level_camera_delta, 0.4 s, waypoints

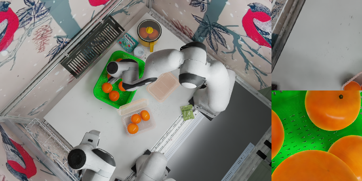R -76 1419 384, 16 98 14, 76 -22 62, 66. L -203 1071 -94, 0 100 1, 29 -1 96, 0. Camera 1523, 1 98 19, 100 -1 0

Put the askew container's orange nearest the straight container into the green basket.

R494533502498498500496 L500500500500500500500
